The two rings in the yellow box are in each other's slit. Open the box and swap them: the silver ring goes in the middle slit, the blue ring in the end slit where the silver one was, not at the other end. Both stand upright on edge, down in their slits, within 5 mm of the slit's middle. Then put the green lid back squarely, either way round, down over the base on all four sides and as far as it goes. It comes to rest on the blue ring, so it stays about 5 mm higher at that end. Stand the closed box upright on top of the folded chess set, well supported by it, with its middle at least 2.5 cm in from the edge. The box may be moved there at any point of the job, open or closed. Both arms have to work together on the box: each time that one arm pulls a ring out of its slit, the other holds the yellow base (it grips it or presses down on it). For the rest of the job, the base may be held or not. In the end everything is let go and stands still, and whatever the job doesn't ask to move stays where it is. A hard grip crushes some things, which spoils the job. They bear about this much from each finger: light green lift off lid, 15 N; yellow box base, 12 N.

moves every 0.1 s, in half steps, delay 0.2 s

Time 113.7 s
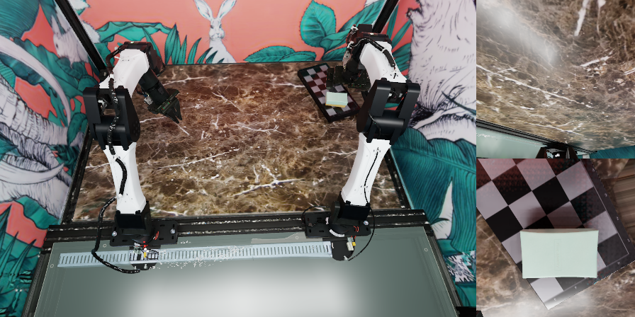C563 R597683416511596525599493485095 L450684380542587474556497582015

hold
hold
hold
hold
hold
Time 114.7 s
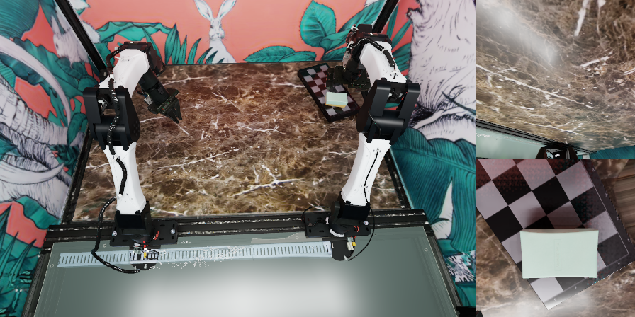C563 R597683416511596525599493485095 L450684380542587474556497582015

done
